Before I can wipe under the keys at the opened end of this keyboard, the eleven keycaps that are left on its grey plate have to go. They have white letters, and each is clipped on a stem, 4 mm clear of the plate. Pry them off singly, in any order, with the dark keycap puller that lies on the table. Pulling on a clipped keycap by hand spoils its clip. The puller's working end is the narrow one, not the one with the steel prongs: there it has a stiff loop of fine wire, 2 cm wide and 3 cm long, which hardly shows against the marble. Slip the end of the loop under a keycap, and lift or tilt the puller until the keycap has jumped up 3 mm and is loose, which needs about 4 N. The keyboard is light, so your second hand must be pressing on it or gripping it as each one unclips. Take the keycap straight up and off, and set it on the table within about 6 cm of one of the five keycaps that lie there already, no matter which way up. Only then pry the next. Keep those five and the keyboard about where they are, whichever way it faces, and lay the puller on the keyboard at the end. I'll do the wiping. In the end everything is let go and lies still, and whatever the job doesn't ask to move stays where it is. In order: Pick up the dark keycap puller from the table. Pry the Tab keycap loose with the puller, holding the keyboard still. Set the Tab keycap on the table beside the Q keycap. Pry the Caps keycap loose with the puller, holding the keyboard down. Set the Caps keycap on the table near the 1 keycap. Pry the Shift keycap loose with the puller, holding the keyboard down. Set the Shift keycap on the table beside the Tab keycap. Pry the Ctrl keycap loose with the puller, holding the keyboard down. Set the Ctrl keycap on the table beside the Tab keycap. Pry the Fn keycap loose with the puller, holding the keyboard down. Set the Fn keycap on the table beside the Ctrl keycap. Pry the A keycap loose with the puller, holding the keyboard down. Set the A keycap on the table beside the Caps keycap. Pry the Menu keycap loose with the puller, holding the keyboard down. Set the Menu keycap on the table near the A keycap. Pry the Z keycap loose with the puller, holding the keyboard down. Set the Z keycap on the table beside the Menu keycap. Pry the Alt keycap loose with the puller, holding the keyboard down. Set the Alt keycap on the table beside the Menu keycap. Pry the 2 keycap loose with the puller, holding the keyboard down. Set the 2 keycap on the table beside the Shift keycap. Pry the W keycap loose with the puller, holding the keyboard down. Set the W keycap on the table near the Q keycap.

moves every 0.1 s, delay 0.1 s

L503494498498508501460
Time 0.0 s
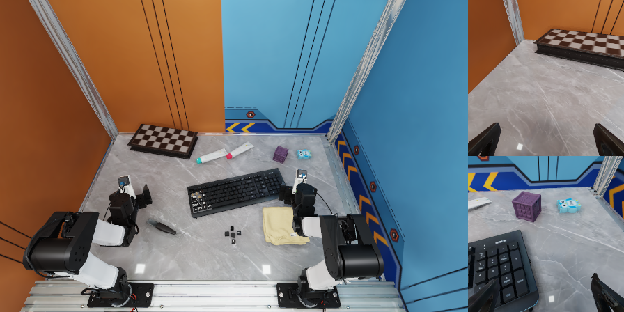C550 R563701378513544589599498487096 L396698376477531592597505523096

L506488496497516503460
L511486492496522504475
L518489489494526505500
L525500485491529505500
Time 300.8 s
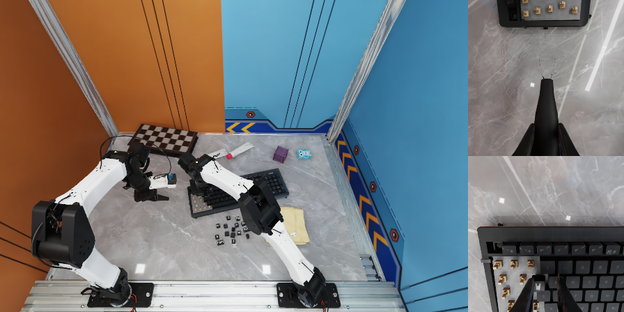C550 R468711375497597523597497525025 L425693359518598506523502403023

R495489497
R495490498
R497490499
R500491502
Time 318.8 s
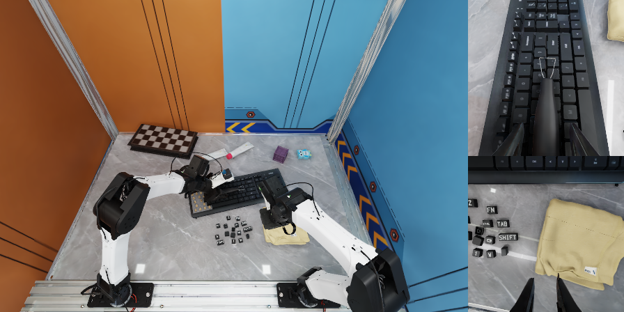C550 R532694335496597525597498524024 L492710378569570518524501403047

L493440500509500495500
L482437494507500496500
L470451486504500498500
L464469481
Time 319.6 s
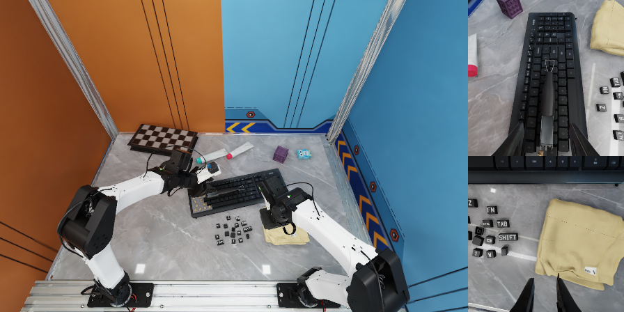C550 R532694335496597525597498524024 L479692373571566524526507404047

L488486490502503498500
L487487490502503498500
L488487491502503498500
L490486492502503498500
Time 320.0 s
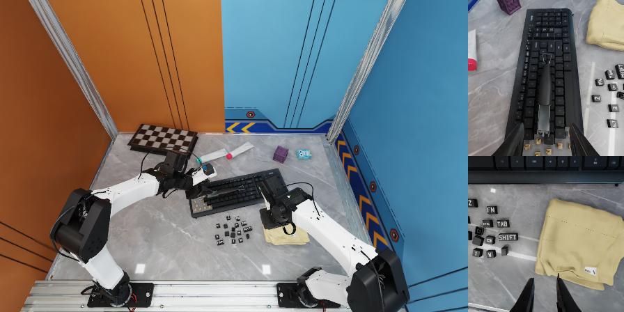C550 R532694335496597525597498524024 L476692371571566524526507404047

L490487491502503498500
L490488491502502499500
L491488491502502499500
L494488493502502498500
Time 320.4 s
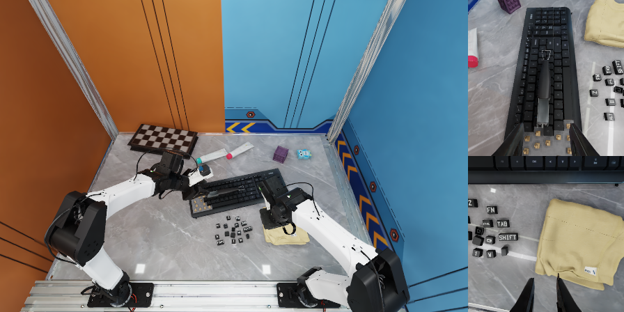C550 R532694335496597525597498524024 L473691370571566524526507404047

L496489495502502498500
L498489496502503498500
L499488496502503498500
L499488497502502498500
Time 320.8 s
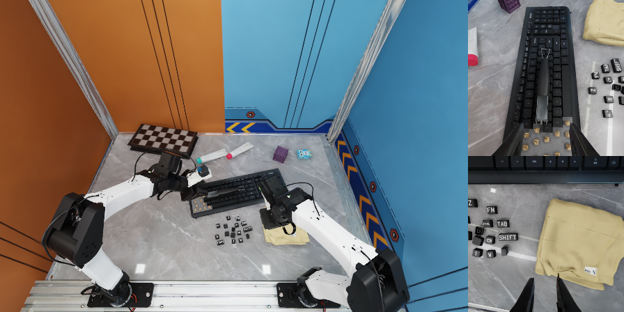C550 R532694335496597525597498524024 L473691369571566523525507403047

L499488497502502499500
L499489498
L500492498
L500496500
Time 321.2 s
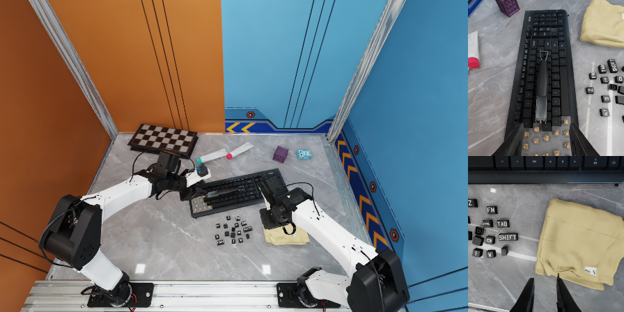C550 R532694335496597525597498524024 L472689368572565523524508403047

L500498501
L500498502
L501498502
L501497502
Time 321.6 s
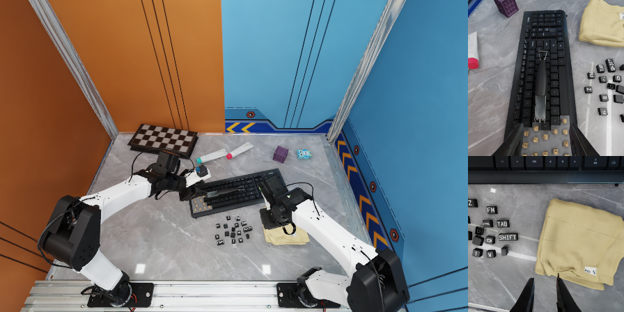C550 R532694335496597525597498524024 L472689368572565523523508403047

L501497502
L501498502
hold
hold
hold
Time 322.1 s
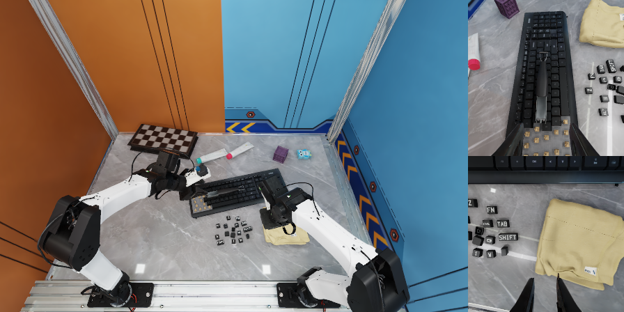C550 R532694335496597525597498524024 L472688368572565523523508403047

hold
hold
hold
hold
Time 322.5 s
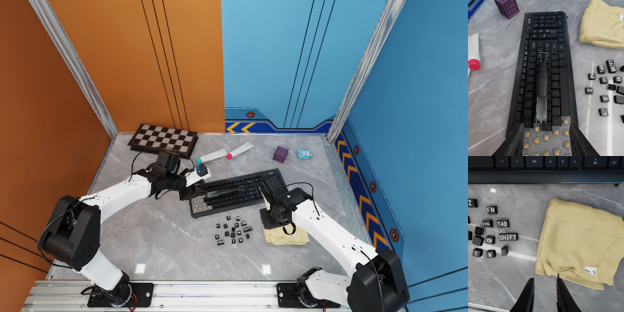C550 R532694335496597525597498524024 L472688368572565523523508403047

hold
hold
hold
hold
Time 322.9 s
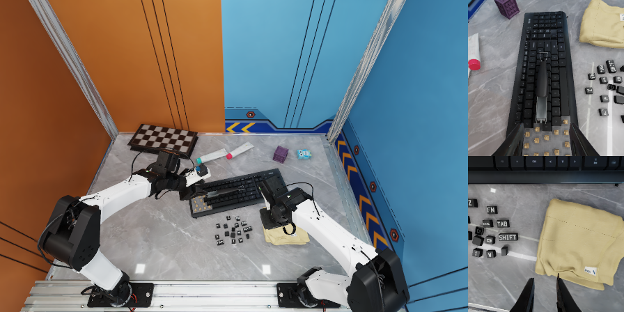C550 R532694335496597525597498524024 L472688368572565523523508403047

hold
hold
hold
hold
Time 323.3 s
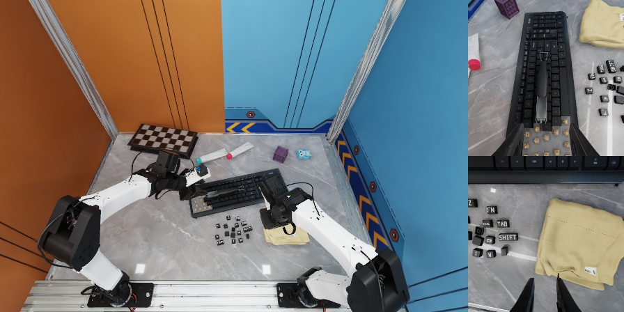C550 R532694335496597525597498524024 L472688368572565523523508403047

done
